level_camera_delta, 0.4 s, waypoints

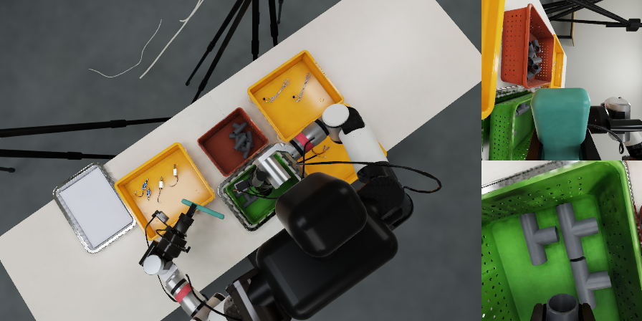R 67 1164 25, -14 97 -18, -42 11 90, 22. L -184 1073 -64, 33 17 93, 7 -98 16, 28. Camera 1271, 0 99 11, 100 0 0

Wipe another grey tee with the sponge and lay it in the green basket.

R521519464501472508478 L490500494500500500472
